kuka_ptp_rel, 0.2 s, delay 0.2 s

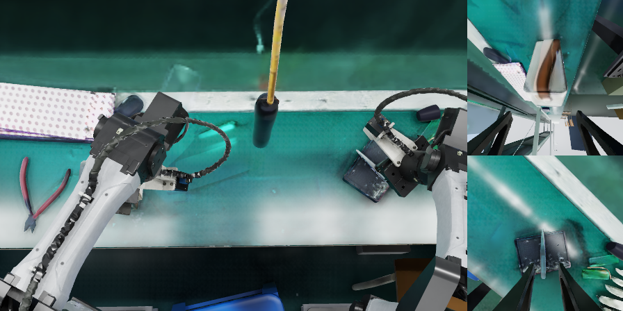R joints -21 89 56 -44 -20 -62, 305 -310 73, 32 24 -92, 67 -74 3, 37. L joints -28 93 85 -89 -27 68, 262 197 187, 12 45 -89, -99 14 -6, 92. Camera 60 -12 1054, 26 0 -97, -1 -100 0

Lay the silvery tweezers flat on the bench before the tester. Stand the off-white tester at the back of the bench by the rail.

R: PTP_REL {A1 -0.15, A2 -0.08, A3 -0.11, A4 0.01, A5 -0.25, A6 -0.32}
R: GRIP(36.1)
L: PTP_REL {A1 -0.10, A2 -0.10, A3 -0.09, A4 0.09, A5 -0.17, A6 0.04}
L: GRIP(92.9)
